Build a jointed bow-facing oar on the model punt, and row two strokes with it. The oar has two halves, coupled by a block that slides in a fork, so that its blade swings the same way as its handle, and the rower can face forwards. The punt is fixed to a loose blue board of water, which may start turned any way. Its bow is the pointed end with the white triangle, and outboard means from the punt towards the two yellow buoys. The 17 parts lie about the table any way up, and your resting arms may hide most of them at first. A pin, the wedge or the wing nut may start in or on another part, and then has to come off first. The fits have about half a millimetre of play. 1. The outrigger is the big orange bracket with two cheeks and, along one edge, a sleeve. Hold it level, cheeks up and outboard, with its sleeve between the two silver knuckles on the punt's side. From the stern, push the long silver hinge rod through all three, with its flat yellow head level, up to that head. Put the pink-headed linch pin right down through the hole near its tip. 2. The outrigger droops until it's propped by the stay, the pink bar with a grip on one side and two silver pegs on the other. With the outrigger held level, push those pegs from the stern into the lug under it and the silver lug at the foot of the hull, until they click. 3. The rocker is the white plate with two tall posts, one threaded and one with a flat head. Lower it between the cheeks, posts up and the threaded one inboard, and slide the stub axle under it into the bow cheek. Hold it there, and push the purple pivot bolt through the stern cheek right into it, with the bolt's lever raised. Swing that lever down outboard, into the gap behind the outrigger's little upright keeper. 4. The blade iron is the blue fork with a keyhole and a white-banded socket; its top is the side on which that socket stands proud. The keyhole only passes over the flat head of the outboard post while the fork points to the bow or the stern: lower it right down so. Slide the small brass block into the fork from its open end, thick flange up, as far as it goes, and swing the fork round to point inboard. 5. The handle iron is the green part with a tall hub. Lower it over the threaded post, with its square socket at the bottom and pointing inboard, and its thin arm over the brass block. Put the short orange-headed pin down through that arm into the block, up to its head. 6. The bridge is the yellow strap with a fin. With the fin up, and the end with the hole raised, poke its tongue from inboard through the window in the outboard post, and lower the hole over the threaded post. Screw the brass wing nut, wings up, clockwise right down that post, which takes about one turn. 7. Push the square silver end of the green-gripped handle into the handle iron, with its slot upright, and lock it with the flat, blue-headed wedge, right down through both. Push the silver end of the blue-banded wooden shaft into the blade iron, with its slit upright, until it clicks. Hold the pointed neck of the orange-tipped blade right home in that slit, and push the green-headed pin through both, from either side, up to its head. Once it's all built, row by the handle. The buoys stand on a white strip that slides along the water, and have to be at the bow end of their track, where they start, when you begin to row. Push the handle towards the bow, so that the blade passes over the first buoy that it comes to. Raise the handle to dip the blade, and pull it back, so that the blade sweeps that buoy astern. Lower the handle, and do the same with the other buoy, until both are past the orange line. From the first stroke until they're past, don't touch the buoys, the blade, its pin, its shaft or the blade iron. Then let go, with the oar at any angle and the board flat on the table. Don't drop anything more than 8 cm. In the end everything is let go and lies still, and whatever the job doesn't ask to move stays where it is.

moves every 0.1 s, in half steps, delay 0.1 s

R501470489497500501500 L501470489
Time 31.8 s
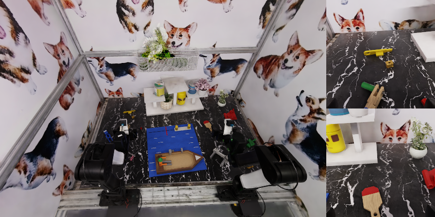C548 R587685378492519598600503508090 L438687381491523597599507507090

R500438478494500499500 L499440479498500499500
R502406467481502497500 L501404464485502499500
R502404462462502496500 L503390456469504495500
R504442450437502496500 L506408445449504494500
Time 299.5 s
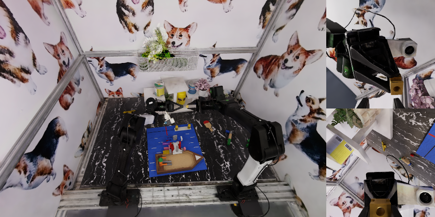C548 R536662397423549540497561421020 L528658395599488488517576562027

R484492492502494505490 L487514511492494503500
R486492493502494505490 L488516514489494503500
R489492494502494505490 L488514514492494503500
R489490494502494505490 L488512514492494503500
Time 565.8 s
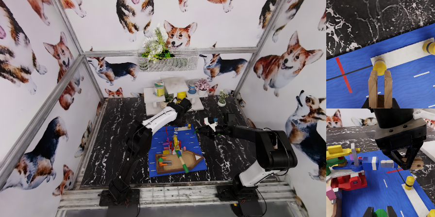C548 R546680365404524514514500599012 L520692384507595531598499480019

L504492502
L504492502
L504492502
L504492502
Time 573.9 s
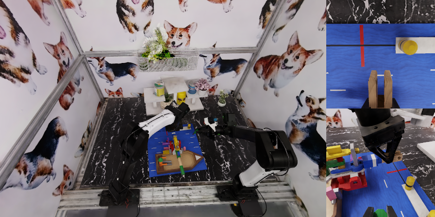C548 R546680365404524514514500599012 L512692375498596529599498513019

L494498503
L495500504
L495500504
L495500504
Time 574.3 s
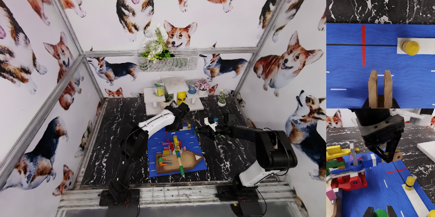C548 R546680365404524514514500599012 L512692375497596529599498514019

L498500504
hold
R514510498496506487490 L498500504500500500514
R528518494494510472490 L499500502500500500511
R542526493492514460490 L501488498500500500510
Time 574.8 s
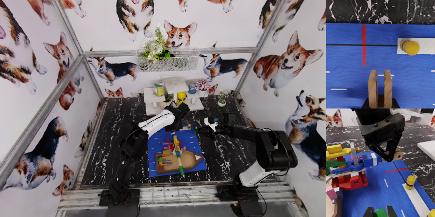C548 R547681364405527514515501599012 L510693373496596526599501514030

R548528494492516451490 L512468506506500497500
R551536488489514447490 L512456502506500497500
R553542485487512443490 L514446498507500495500
R556544484487510443490 L517452502509500496500
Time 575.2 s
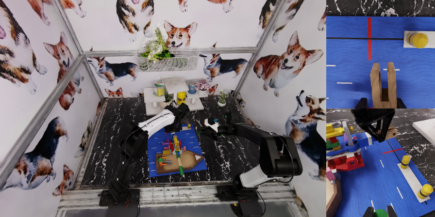C548 R553684363414547520522499598012 L510691372494597525599502514030

R558542485488510442490 L515460506510500494500
R558540485488508442490 L516464508509500491500
R558536485489506440490 L515468510509500491500
R558534485489502440490 L517468511509500491500
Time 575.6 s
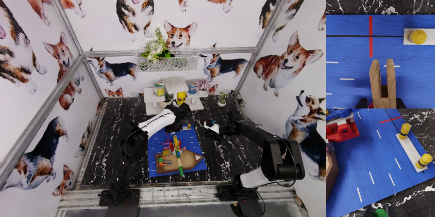C548 R560689362430568521526496597012 L510690372493596525599503513030

R558534483489500440490 L517468511509500491500
R557532482489498440490 L516470513509500491500
R557530482489496440490 L514476516510498489500
R557528482489494440490 L509486521509498491500
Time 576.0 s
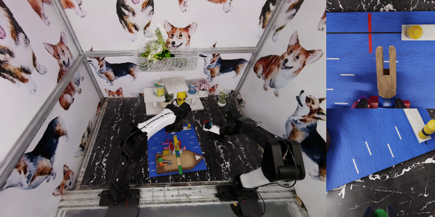C548 R567693361450584518524494597012 L511687370495597526599502512030

R558528483489492440490 L508494520507498495500
R559528481489492440490 L509500518506498497500
R559530481486490441490 L507500513
R559532481486490441490 L504504509
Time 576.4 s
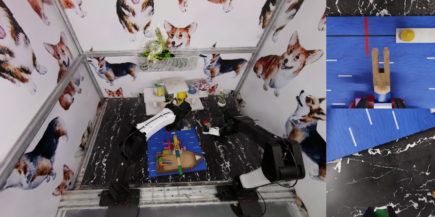C548 R573697359472595515518490598012 L512685372497596528599499512030

R560534484486488441490 L500506504
R560532484486486441490 L499508502
R559530486487486439490 L497508501
R558530485487484439490 L496508500
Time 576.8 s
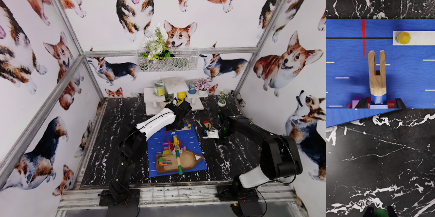C548 R579701357495599509510491599012 L513685372498596529599498513030

R557528487486484441490 L496508500
R548520487488488453490 L496508500
R544520485488488458490 L498508499
R540520485487488460490 L498508499
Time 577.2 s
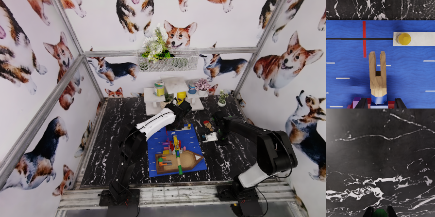C548 R583704357514599508502492600012 L513685372498595530599498513030

R536526483487488460490 L498508499
R533524481486490466490 L498508499
R529522484487492468490 L498508499
R525518491489490469490 L498506499
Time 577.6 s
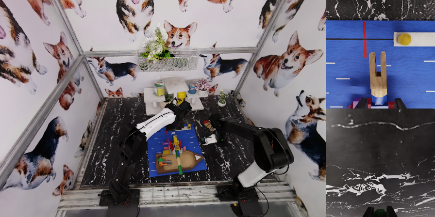C548 R586707356526596506497495600012 L513685372497595530599499513030

R523522490490490468490 L499504497
R521522491491490466490
R521518491492492471490
R521512491491496477490
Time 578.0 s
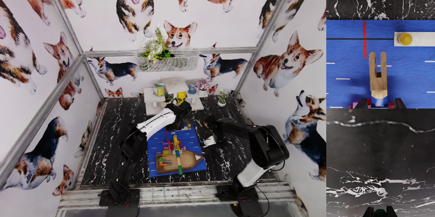C548 R586710355535593506491498600012 L513686372497596529599499513030

R523506491493498483490
R521504491494500486490
R519504490494500486490
R519504490494500486490
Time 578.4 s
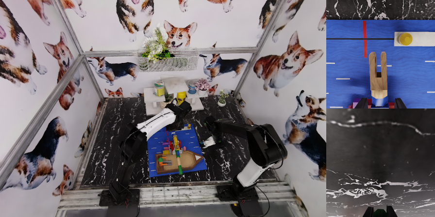C548 R587710356537593506490498599012 L512686372497596529599499513030

R515504490493500487490
R510504489493500492490
R506500489496500495490
R503498495
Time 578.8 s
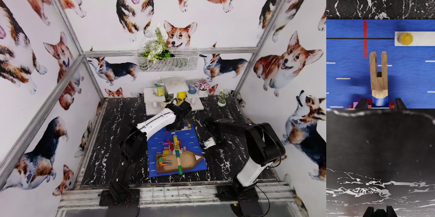C548 R589711355542591504490500600012 L512686372497596529599499513030

R500498496
hold
hold
hold
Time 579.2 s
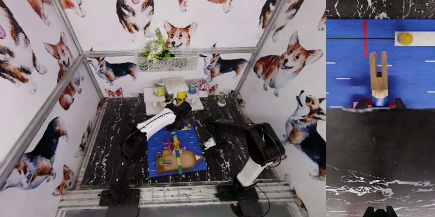C548 R589711354543590503490501600012 L512686372497596529599499513030

hold
R500506500
R500512500
R499512502
R496514507
R495518509
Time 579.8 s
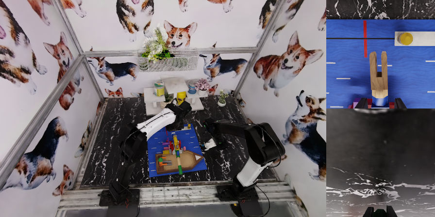C548 R589712353543590502490502600012 L512686372497596529599499513030

R495518509
R496516507
R495510509
R495508509
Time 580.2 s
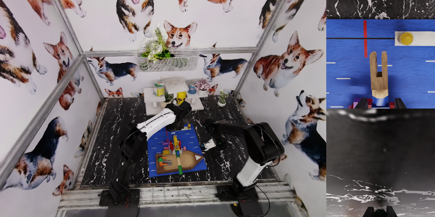C548 R589713353543590502490502600012 L512686372497596529599500513030

R496508507
R496508507
R497506505
R498504504
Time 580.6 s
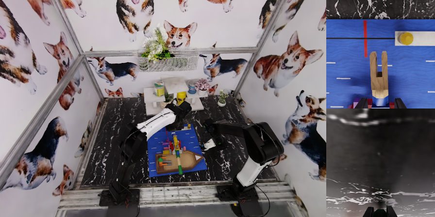C548 R589714354543590503490501600012 L512686372497596529599500513030

hold
hold
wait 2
R500502500499498502514
R500502500497498501514
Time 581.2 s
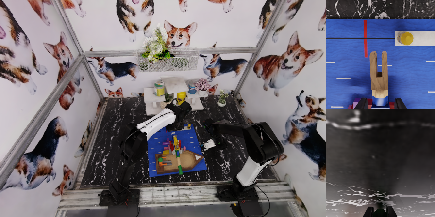C548 R589714354542590504490501600013 L512686372497596529599500513030

R500500500499498502512
hold
hold
hold
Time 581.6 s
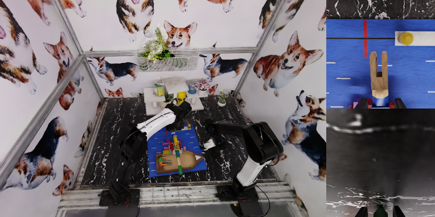C548 R589714354542591503490501599025 L512686372497596529599500513030

R494486499
R488474498
R485462499
R480452499
